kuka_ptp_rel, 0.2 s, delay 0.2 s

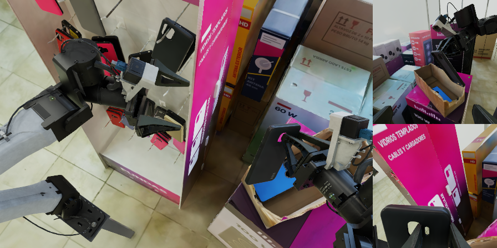R joints 17 76 66 -12 -39 7, 350 -93 317, 51 81 -28, 73 -59 -34, 32. L joints -9 61 52 3 59 10, 280 121 349, 38 -92 -6, -92 -37 -8, 91. Camera 65 -33 809, 37 24 -90, 54 -84 0

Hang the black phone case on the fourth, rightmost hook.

R: PTP_REL {A1 1.46, A2 1.02, A3 -1.31, A4 8.58, A5 -4.30, A6 0.58}
R: GRIP(27.8)
L: PTP_REL {A1 -1.66, A2 4.14, A3 1.39, A4 5.21, A5 5.06, A6 -3.56}
L: GRIP(92.0)
